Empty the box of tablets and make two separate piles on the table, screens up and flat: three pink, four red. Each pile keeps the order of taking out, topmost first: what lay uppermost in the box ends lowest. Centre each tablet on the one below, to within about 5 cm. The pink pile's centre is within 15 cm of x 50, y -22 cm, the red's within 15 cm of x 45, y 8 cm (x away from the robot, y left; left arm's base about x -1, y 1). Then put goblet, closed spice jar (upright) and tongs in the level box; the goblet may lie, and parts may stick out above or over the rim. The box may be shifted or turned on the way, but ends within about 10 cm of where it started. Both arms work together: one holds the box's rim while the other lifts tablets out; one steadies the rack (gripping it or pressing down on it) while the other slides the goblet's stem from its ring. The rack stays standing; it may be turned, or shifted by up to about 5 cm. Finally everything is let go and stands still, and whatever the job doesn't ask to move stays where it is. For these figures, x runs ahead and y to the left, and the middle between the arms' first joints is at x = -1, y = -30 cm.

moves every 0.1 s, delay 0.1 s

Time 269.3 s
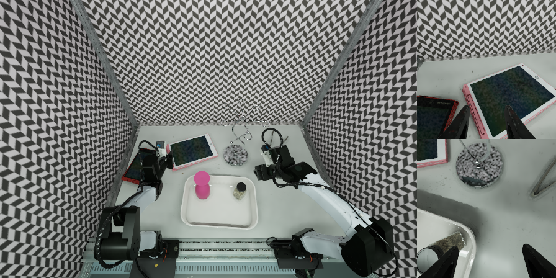C552 R562688353481584551597507524073 L447684380514528595599501486039

R534498519491518499500
R530497518492517499500
R531498520492518501500
R532499521492518502500
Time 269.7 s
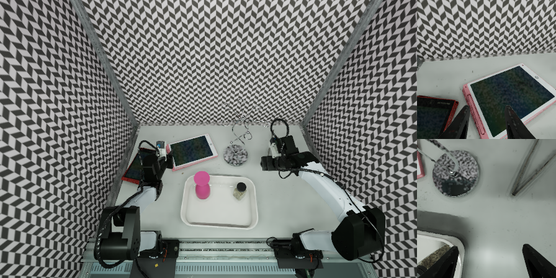C552 R572687361489587548599508508073 L447684380514528595599501486039

R529499520493517502500
R530501523493518503500
R529502523493518504500
R528502525493518504500
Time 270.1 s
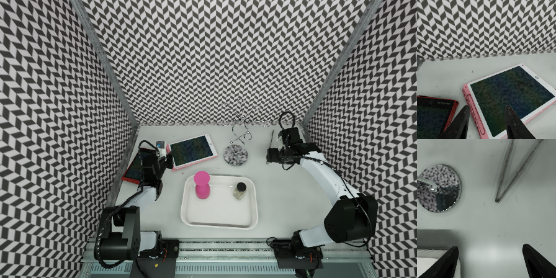C552 R581687369495589545599510491073 L447684380514528595599501486039

R529504526494519504505
R527506527494518503505
R525506525494517503500
R525507528494516501500
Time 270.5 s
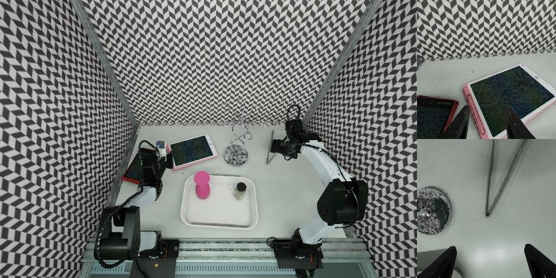C552 R589689380499591542596512475078 L447684380514528595599501486039

R526508529494516500500
R520507520495513499500
R519508518494512497500
R517508518493512496500
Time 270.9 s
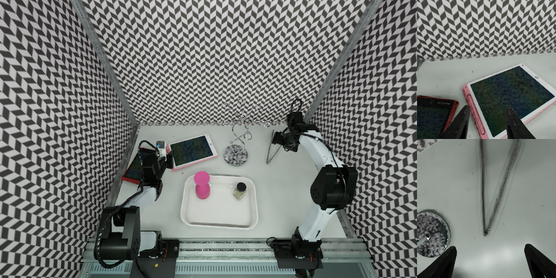C552 R594691390503592540592513463078 L447684380514528595599501486039

R519507525494512493500
R521510524494512491500
R519515520493511490500
R516516520494510490500
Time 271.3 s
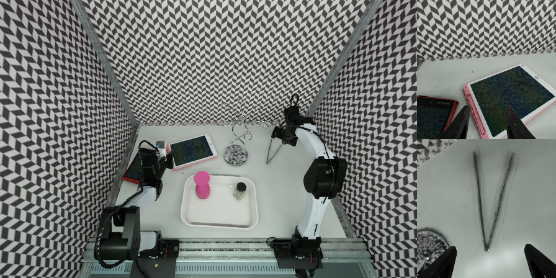C552 R598692401510592538589509456078 L447684380514528595599501486039

R511515526499508492500
R506513529504506494500
R502509530507504496500
R502504524507504497500
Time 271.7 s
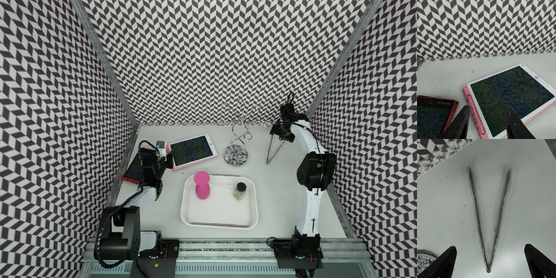C552 R600696410517591538588504452078 L447684380514528595599501486039

R503507513503504497500
R504512501499504497500
R504517495496503498500
R504521491494503498500
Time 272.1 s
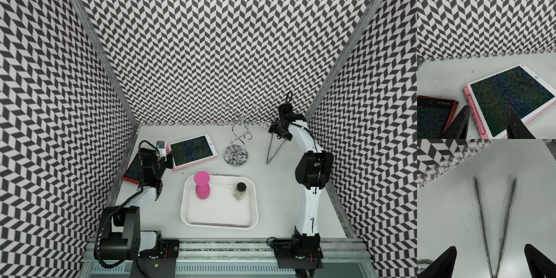C552 R600697414518589542587505452078 L447684380514528595599501486039

R504520490494503498500
R504517492495503498500
R504515492495503498500
R503514493496503498500
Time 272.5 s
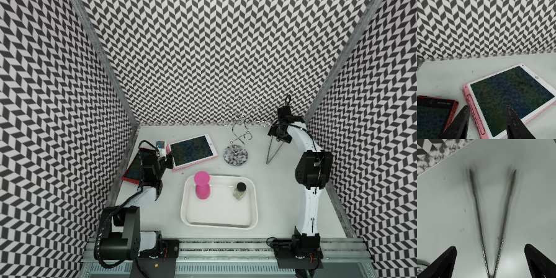C552 R600701412518591538587503451078 L447684380514528595599501486039

R503515492495503498500
R504514492495503498500
R504510494496503498500
R503509494496503498500
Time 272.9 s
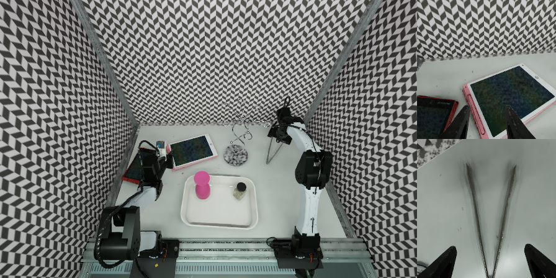C552 R600703411518591537587503451078 L447684380514528595599501486039

R504509494496503498500
R503509494496503498500
R503509494496503498500
R503509494496502498500
R502508495497501498500
R502505497
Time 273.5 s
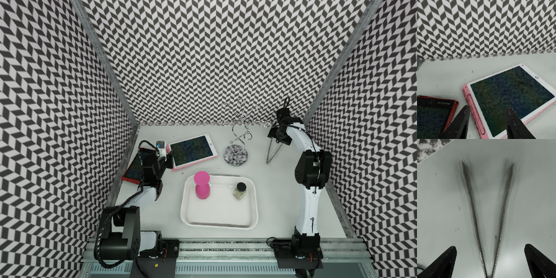C552 R600705410520592535586501450078 L447684380514528595599501486039

R501502498
hold
hold
hold
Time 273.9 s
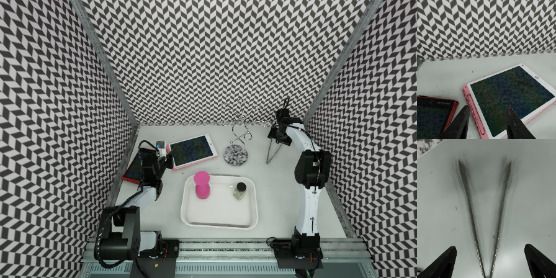C552 R601705410521592534586499449078 L447684380514528595599501486039

hold
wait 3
R499500509504500501500
R499500517507500501500
R499513519507500501500
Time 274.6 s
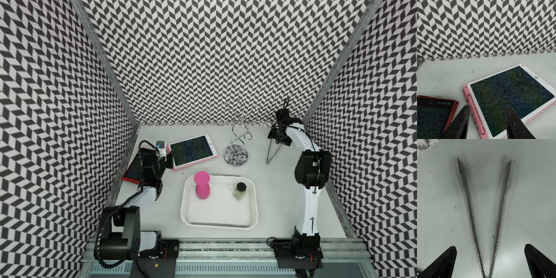C552 R601706409521592533586499449078 L447684380514528595599501486039

R498525519506500501500
R498524514504500501500
R498525512503500501500
R499519511504500501500
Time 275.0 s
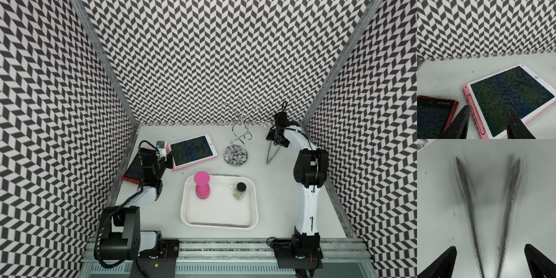C552 R601712412521591536586500449078 L447684380514528595599501486039

R499516511505500501500
R499515507503500501500
R499513504501500501500
R499510502
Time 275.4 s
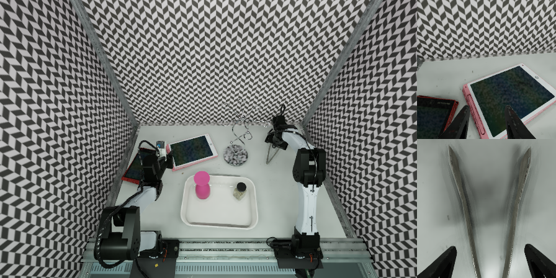C552 R601719413521591536586500449078 L447684380514528595599501486039

R499509501500500501500
R499508500
R499507501500500501500
R499508500
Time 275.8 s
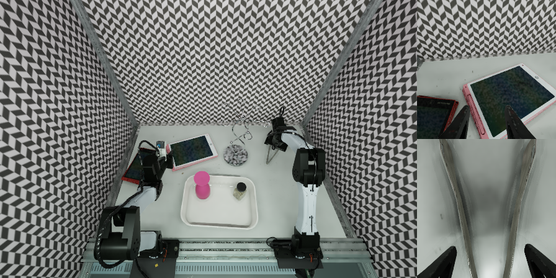C552 R601722412521592534586499449078 L447684380514528595599501486039

R499506501500500501500
R499505501500500501488
R499502503501500501488
R499501503501500501493
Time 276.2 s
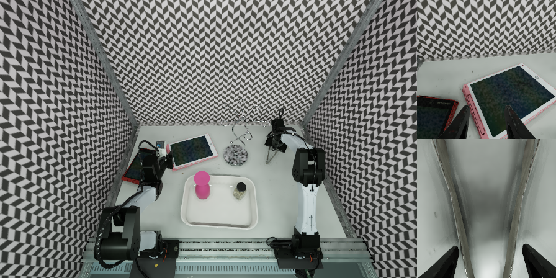C552 R601724411521592533586498449070 L447684380514528595599501486039

R499501503
R499501503
R499501503
R499500503501500501460
R499498503501500501460
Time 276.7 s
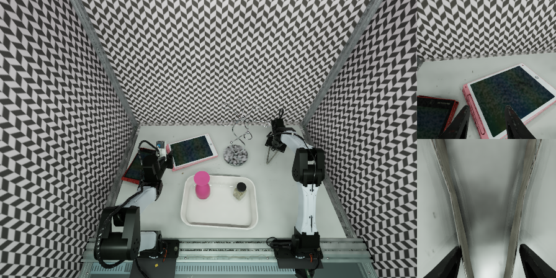C552 R601725411521592533586498449057 L447684380514528595599501486039

R499498502501500500460
R499498502501500500472
R499498502501500500483
R499498502501500500486
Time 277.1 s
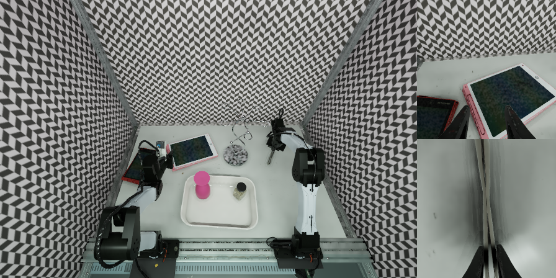C552 R601725411521592533586499449014 L447684380514528595599501486039

R499498502501500500486
R500498502501500500486
R500498502
R500498502
R500498501
R500498501
R500498501
R500498501
R500498501
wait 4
R500498488494500500490
R501497475488500500490
R501477476488499500490
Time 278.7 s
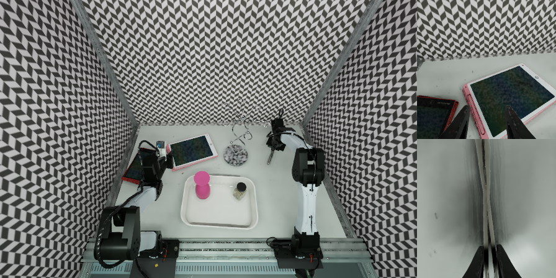C552 R600725411521592532586499449014 L447684380514528595599501486039

R500458480491499500490
R498442485495497500490
R497435487498494501490
R495433478499492501490
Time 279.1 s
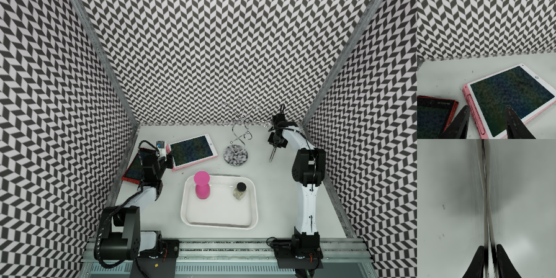C552 R600715409520594528586496450014 L447684380514528595599501486039

R493430471500489501490
R492432460499488501490
R490436453498486501490
R487444445496485501490
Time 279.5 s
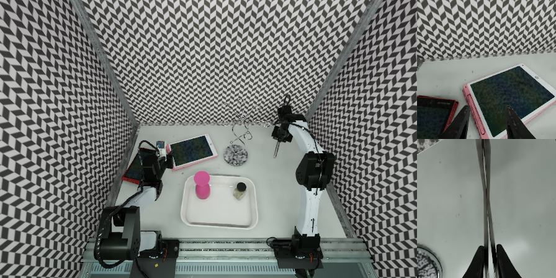C552 R599698406517593532589499455014 L447684380514528595599501486039

R485451440495484501490
R481454439496483501490
R479456439497481501490
R475458440499479501490
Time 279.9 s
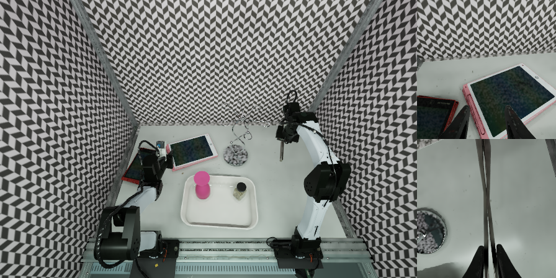C552 R594681392512593534594500467014 L447684380514528595599501486039

R473460440500478501490
R473468444500478500490
R474475450499479500490
R478483458499481500490
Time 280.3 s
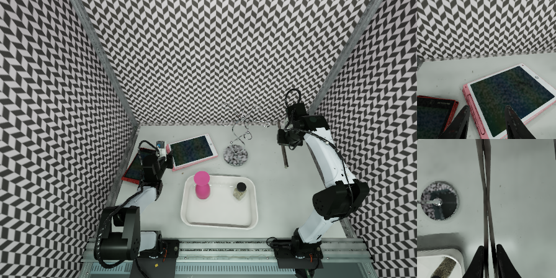C552 R584666375503592540599502488014 L447684380514528595599501486039

R478488460498480500490
R476490458499479499490
R479490463499482499490
R477490462500480499490
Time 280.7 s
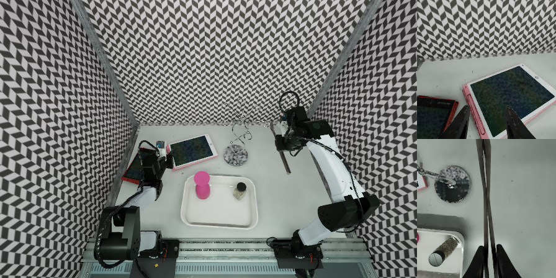C552 R576662365496591541600502507014 L447684380514528595599501486039

R476492462501478500490
R482497469499482499490
R480498469500480499490
R478498470500479499490
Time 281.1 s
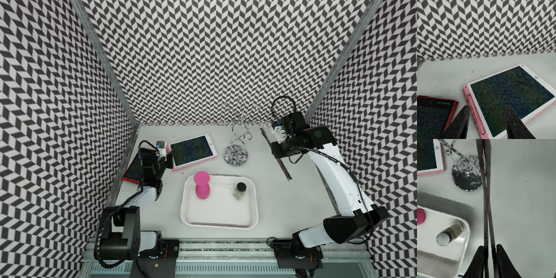C552 R569659357489591541597501523014 L447684380514528595599501486039

R472501465500475499490
R470500464501473500490
R472503465501473500490
R472504468501473500490
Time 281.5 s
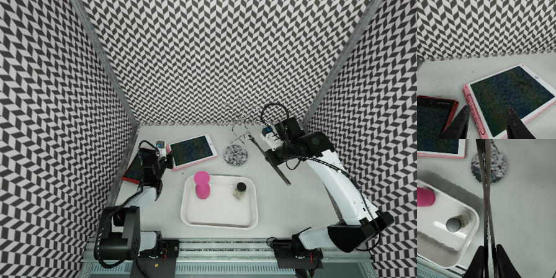C552 R559660349480591538588500547014 L447684380514528595599501486039

R471506471501473500490
R470507472502472500490
R470509472502472500490
R470509472502473501490
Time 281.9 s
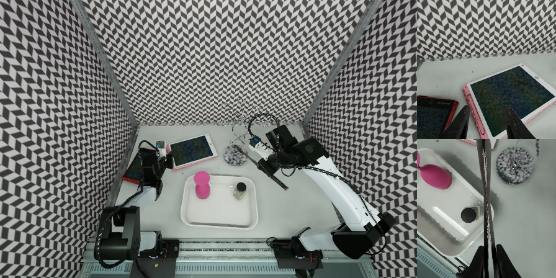C552 R551662342473591532575499566014 L447684380514528595599501486039

R470509473502473501490
R470511473502473502490
R468513473503473502490
R468515473503473502490
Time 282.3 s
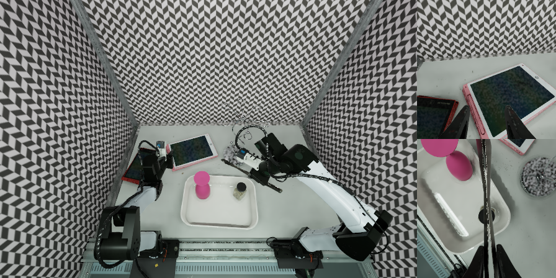C552 R541666334467591524556498583014 L447684380514528595599501486039

R466515475503474503490
R465516477503476504490
R473513484502482504490
R472517485501484504490
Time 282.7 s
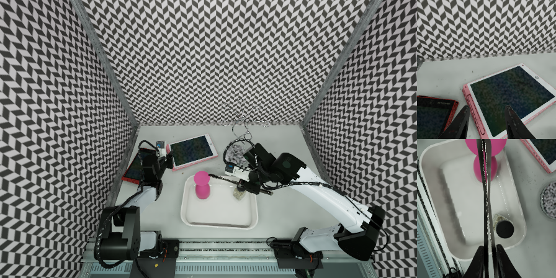C552 R530671326461590517533496594014 L447684380514528595599501486039

R470521487501486504490
R469523485500487503490
R469527487500489503490
R469529489500491504490
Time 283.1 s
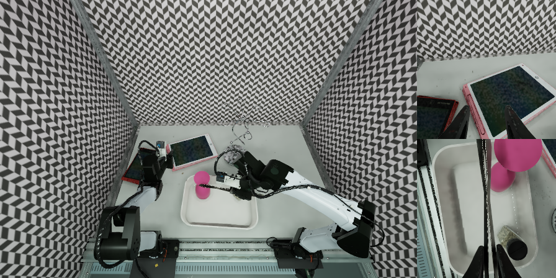C552 R520678322457589512518495598014 L447684380514528595599501486039

R471529490500493504490
R475533490499494503490
R479536491499495503490
R485534492499496502490
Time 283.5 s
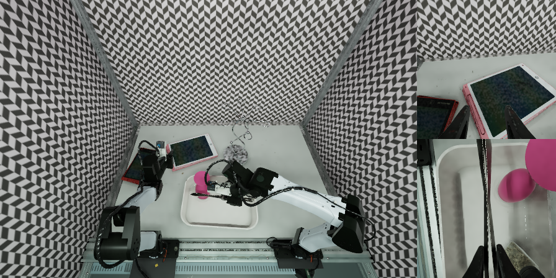C552 R513687319455589510511495599014 L447684380514528595599501486039

R487536496499497503490
R488538499500498504490
R491528500500499504490
R495531498499499503490
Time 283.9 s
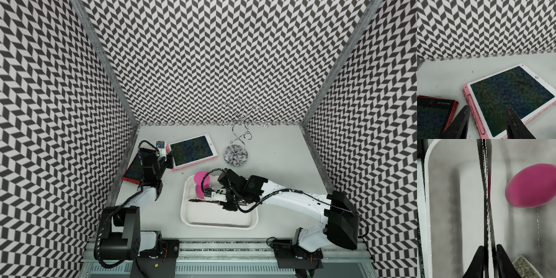C552 R509699317455589508508495600014 L447684380514528595599501486039

R496532498499499503490
R499533497
R503534494497499499490
R504527494497499499490
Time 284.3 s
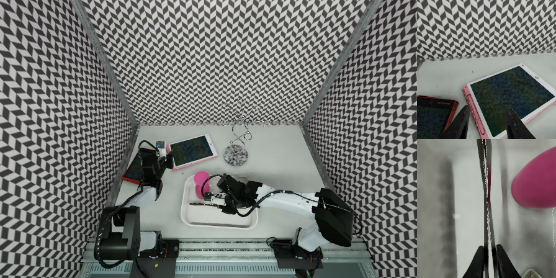C552 R509711317455589508508495600014 L447684380514528595599501486039

R504522494497499500490
R505521493497499499490
R505517493497499499490
R505514493496499499490
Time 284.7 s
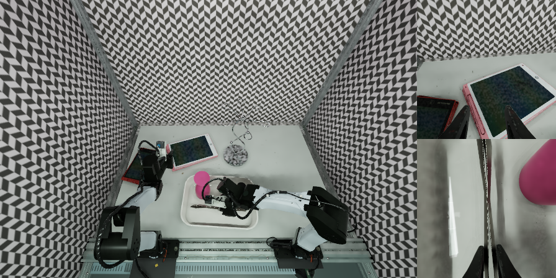C552 R510718317457590507508496600014 L447684380514528595599501486039

R506512492496499498490
R507513491496499498490
R509514490495499497490
R510514490495499497490
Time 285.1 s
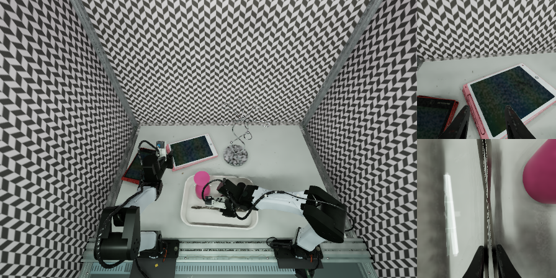C552 R510720316458590507508496600014 L447684380514528595599501486039

R510514490495499496490
R509511490495499497490
R508509491496499498490
R507508491496499498490
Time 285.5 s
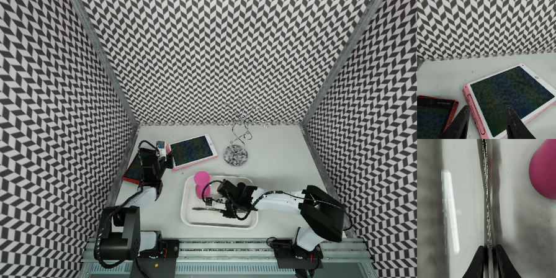C552 R511722316459591506507497600014 L447684380514528595599501486039

R507507492496499498490
R506506492496499499490
R506506492496499499490
R505505493497500499490
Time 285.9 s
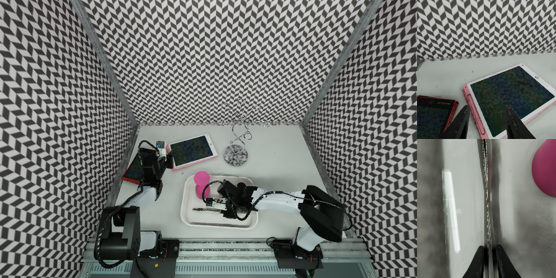C552 R512723315460591505507498600014 L447684380514528595599501486039

R503503496
R501501498
hold
hold
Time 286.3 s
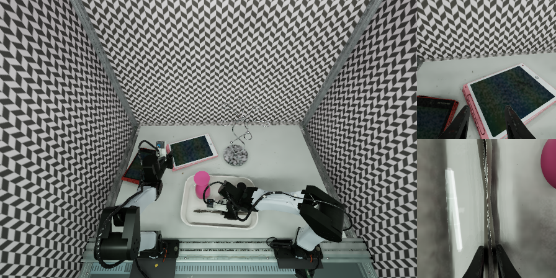C552 R513724314460592503507500600014 L447684380514528595599501486039

hold
hold
R500500500500500500540
R500499500500500500540
R500499500500500500540
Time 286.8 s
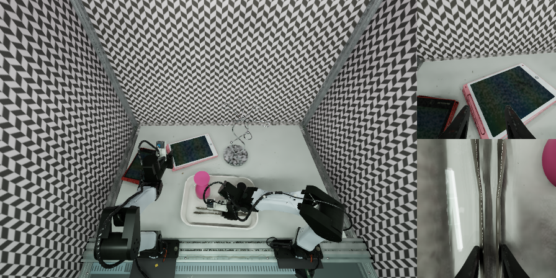C552 R513724313460592502507501600039 L447684380514528595599501486039

R500499500500500500515
R500499501500500500509
hold
hold
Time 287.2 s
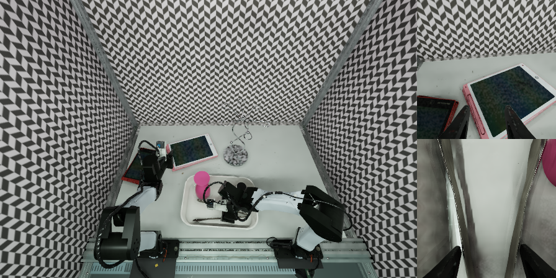C552 R513724313460592502507501600067 L447684380514528595599501486039

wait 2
R511500494497500495500
R521500488494500489500
R520483489494500490500
R513464493496500494500
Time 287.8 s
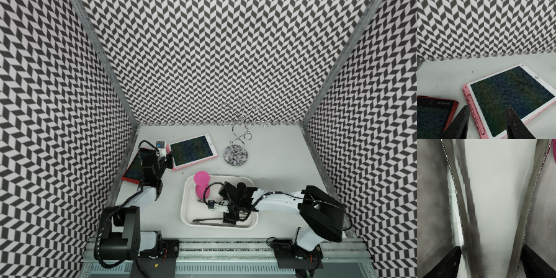C552 R516725311466594499507504600067 L447684380514528595599501486039

R505447498500500499500
R501440501501501502500
R505443503501504504500
R509447504501506504500
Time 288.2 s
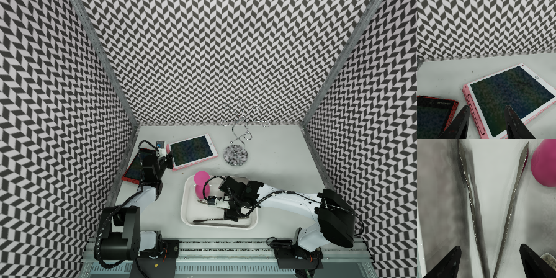C552 R515709312464593500507503600067 L447684380514528595599501486039

R520452504501510506500
R526454506501512508500
R535458506501515509500
R541463504501515509500
